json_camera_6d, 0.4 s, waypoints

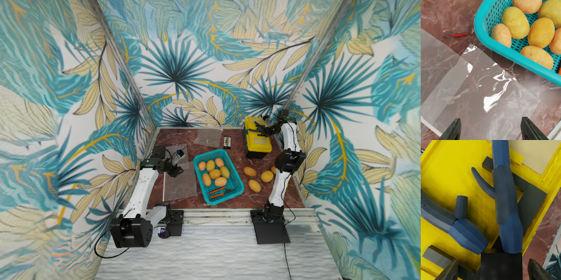R 428 -57 959, -16 20 97, 89 -40 23, 65. L -196 175 775, 39 26 89, 74 49 -47, 57. Camera 905, 2 -62 -78
{"right": {"position": [0.428, -0.057, 0.959], "rotation": [-0.429, -0.895, 0.120, 0.890, -0.395, 0.228], "gripper": 0.065}, "left": {"position": [-0.196, 0.175, 0.775], "rotation": [0.549, -0.836, 0.000, 0.740, 0.486, -0.465], "gripper": 0.057}}

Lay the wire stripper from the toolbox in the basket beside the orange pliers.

{"right": {"position": [0.428, -0.058, 0.959], "rotation": [-0.429, -0.896, 0.118, 0.890, -0.397, 0.226], "gripper": 0.065}, "left": {"position": [-0.202, 0.174, 0.770], "rotation": [0.533, -0.846, 0.014, 0.736, 0.456, -0.501], "gripper": 0.058}}
